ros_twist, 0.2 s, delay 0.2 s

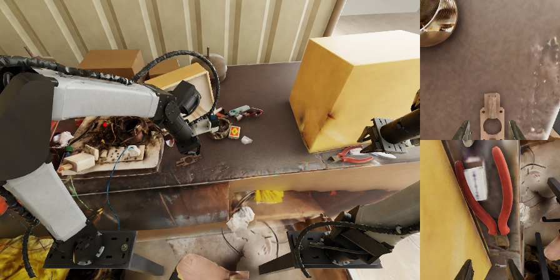R 271 -476 87, 27 9 -96, -96 6 -27, 33. L 287 58 53, 12 -31 -94, -92 -39 1, 37. Camera -79 4 557, 62 0 -78, 0 -100 0

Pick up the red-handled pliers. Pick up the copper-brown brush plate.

right_twist: {linear: {x: 0.001, y: -0.005, z: -0.043}, angular: {x: 0.07, y: 0.04, z: -0.18}}
right_gripper: {position: 0.032}
left_twist: {linear: {x: 0.000, y: 0.000, z: 0.000}, angular: {x: 0.00, y: 0.00, z: 0.00}}
left_gripper: {position: 0.037}
